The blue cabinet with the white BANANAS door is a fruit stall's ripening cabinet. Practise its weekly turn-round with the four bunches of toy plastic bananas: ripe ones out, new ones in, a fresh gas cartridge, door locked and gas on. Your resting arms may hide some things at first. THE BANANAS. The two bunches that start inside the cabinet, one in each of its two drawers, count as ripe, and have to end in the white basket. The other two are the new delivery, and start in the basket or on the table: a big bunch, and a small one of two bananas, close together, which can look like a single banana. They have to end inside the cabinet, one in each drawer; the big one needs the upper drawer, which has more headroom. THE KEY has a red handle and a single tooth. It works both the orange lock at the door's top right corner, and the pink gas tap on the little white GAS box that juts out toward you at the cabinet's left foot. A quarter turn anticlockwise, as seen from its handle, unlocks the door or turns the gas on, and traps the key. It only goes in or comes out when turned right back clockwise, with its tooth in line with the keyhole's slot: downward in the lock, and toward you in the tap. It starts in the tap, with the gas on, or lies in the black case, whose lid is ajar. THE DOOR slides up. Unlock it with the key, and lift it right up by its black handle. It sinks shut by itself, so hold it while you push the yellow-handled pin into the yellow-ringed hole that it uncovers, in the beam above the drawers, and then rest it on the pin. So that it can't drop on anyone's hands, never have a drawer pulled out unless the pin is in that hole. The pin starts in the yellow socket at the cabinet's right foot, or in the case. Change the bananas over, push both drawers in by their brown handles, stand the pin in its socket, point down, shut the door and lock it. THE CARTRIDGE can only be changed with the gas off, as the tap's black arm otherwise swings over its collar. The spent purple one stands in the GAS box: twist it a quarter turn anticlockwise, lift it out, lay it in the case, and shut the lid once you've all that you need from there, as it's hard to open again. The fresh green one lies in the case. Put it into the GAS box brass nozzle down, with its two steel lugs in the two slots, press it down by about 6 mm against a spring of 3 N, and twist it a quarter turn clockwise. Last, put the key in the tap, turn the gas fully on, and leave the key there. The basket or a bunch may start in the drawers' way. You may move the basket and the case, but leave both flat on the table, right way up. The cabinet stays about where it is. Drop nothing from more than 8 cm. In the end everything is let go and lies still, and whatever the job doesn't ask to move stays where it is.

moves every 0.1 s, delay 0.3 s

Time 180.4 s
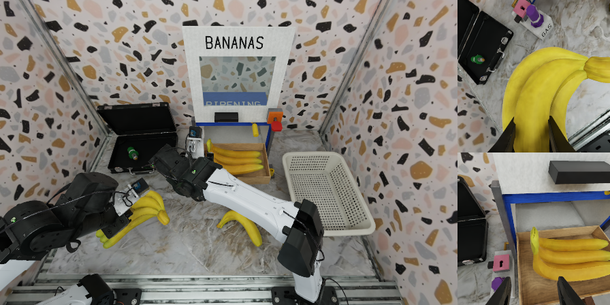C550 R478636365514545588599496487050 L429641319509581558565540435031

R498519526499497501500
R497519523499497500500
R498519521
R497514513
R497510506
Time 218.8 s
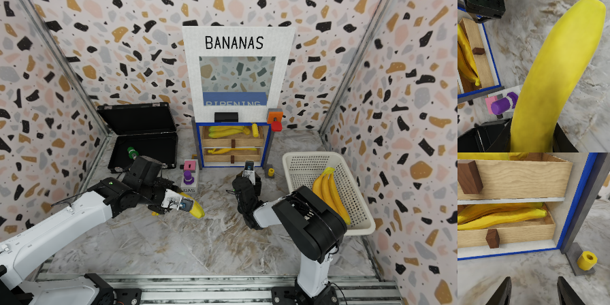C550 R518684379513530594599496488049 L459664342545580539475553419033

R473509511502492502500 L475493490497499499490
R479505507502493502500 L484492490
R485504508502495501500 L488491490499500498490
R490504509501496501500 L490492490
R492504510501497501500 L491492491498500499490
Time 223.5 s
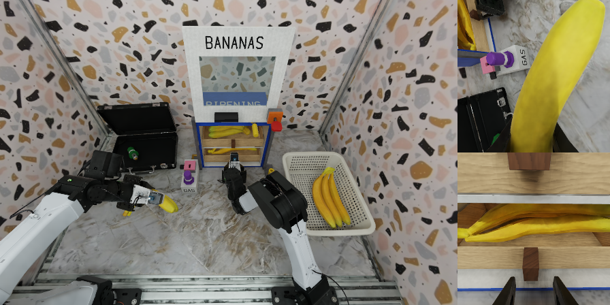C550 R504692399499525597600499501041 L438660341541582540484550415033

R498498508
R499500504
R499502500
R498503500
R498503500500499500460
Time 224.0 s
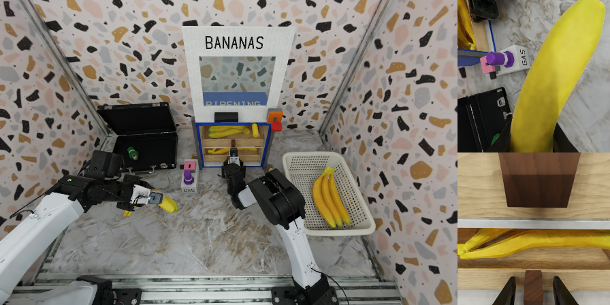C550 R503690404499522598600499502041 L438660341541582540484550415033

R499503500500500500460
R499502500500500499483
R500502500499500499485
R500502500499500499485
R500502500499500499485
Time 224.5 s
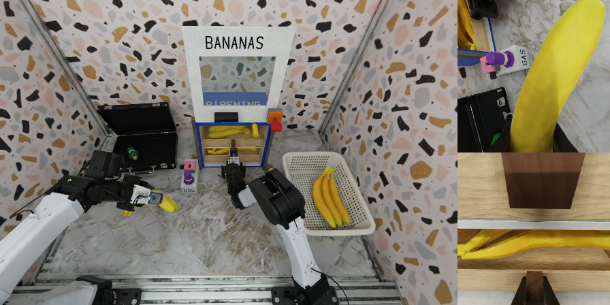C550 R502690404498521598600499502016 L438660341541582540484550415033

R500504487498500499490
R501505474496500499490
R502507459494500499490
R504508450492501499490
R504507462492501498490
R504508462493501498490
R504508458494500498490
R504508463494500499490
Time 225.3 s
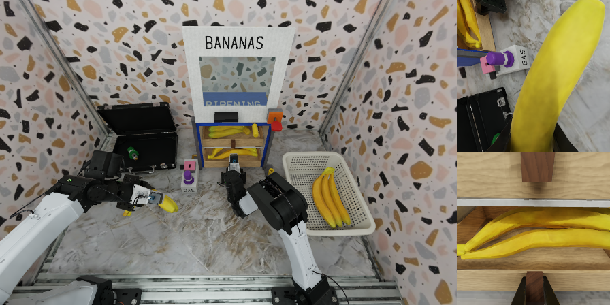C550 R503690394498523597600499502016 L438660341541582540484550415033

R504508460494500499490
R504509458495500498490
R504509463495500498490
R504509460495500499490
R505509458495501498490
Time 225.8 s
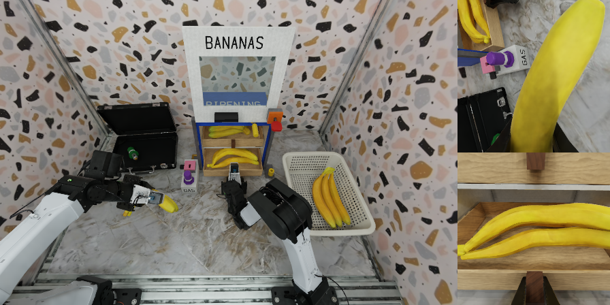C550 R503691382498524597600499502016 L438660341541582540484550415033

R504509462495500498490
R504509461496500498490
R505509460496501498490
R504509465496500498490
R504509465496500498490
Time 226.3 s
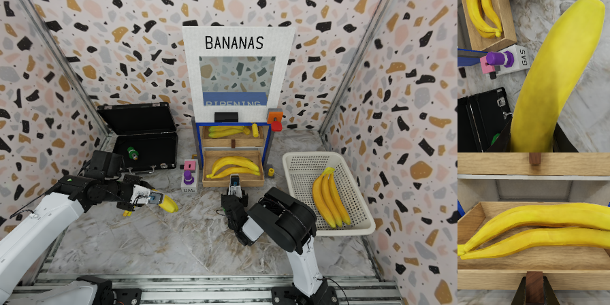C550 R503691369498525597600499502016 L438660341541582540484550415033

R504508468496500498490
R504509470496500498490
R504508479496500498490
R504508487496500498490
R504508490496500498490
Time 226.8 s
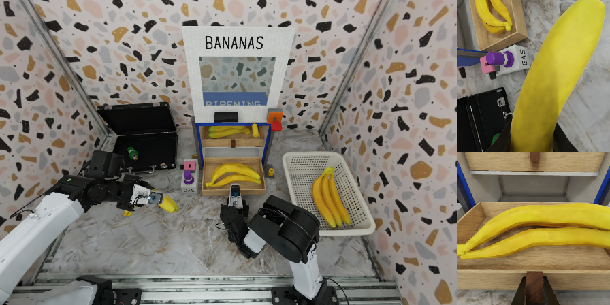C550 R503691359498525597600499502016 L438660341541582540484550415033

R504508490496500498490
R504508490496500498490
R504508490496500498490
R504508490496500498525
R504508490496500498525
R504507491496500498521
R503500496
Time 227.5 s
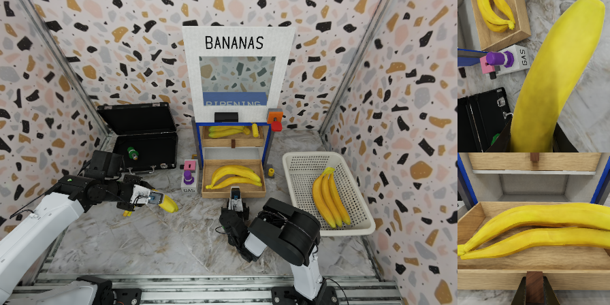C550 R503691357498525597600499502017 L438660341541582540484550415033

R502496498
R501495499
R501488493
R501481487
R501476483
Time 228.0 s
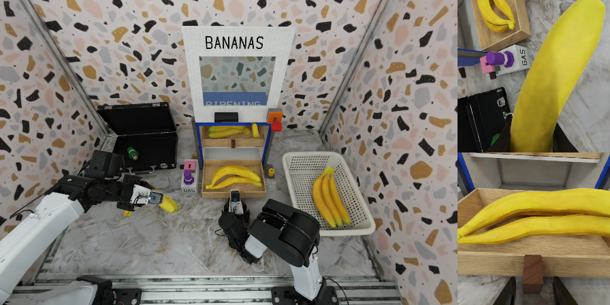C550 R504695354499530595600496503040 L438660341541582540484550415033

R504476483502502501500
R507486489501503500500
R509495493500503499500
R508500497500503498500
R507499498
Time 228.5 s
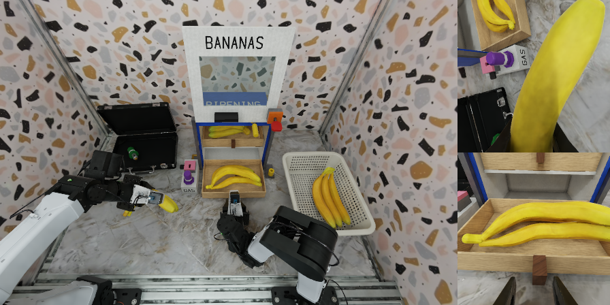C550 R502688350496528596600499505040 L438660341541582540484550415033

R505497498
R505497498
R505497498
R505497499
R504497499
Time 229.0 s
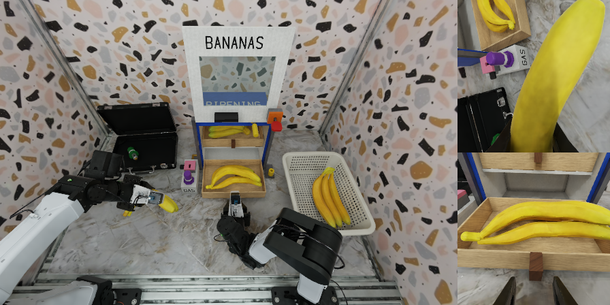C550 R503688349497529596600498504040 L438660341541582540484550415033

R504497499
R504497498
R504497498
R505497499
R504497499
R505493501498500497524
R506490504495497494524
R506484507492493490513
R505481511490490487500
R503483511487487484500
R502487509485485481500
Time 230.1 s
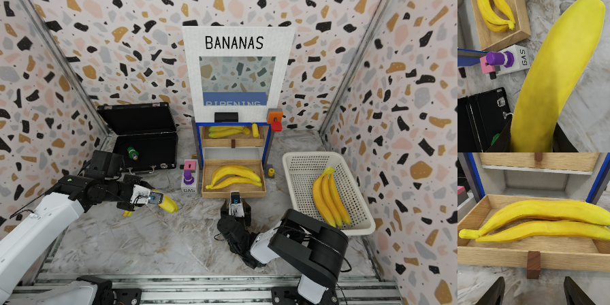C550 R504687349497532595600495505063 L438660341541582540484550415033

R503490507484484479500
R503491506483483479500
R503491505483483479500
R504490505483483480500
R504489504483483480500
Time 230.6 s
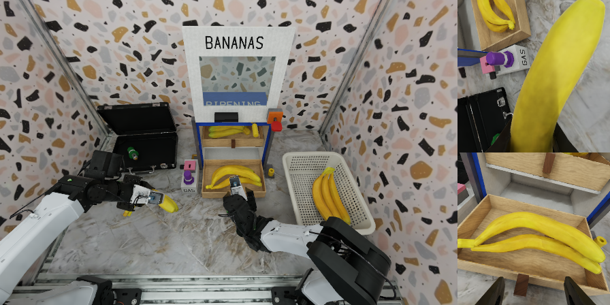C550 R506680354492545589596481518064 L438660341541582540484550415033

R506488503483483481500
R506487503483483481500
R506488502483483481500
R506490502483483480500
R507494501482483480500
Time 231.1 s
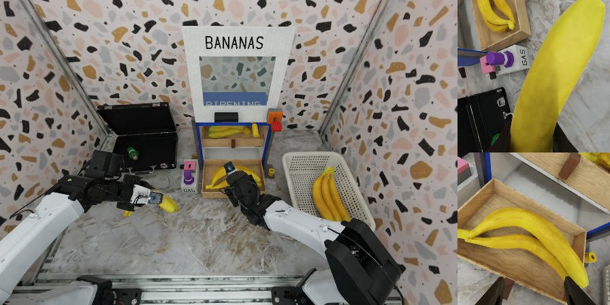C550 R508675357489563577586467539064 L438660341541582540484550415033

R509495500482484480500
R510493500482484480500
R510492500482484480500
R510491500482484480500
R511493501481484480500
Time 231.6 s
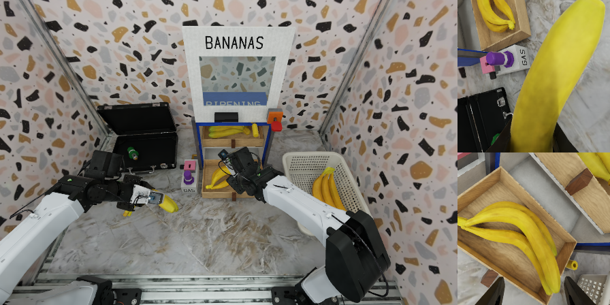C550 R511668361492577564570459558064 L438660341541582540484550415033

R513496500481484481500
R512505498485488485500
R511512494488492490500
R508516493491495493500
R505513497494497496500
